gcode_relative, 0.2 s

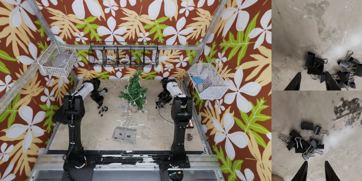R 422 -288 64, -4 1 -100, -68 -73 2, 30. L 454 269 34, 2 -1 -100, -64 -77 -1, 38. Camera -116 -51 891, 64 0 -77, 0 -100 0

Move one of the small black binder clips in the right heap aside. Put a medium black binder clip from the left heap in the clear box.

T1 G91 G1 X-1.2 Y-1.1 Z-2.3 A0.4 B-0.1 C-2.9 S30.9
T2 G91 G1 X0.0 Y0.0 Z0.0 A0.0 B0.0 C0.0 S39.0
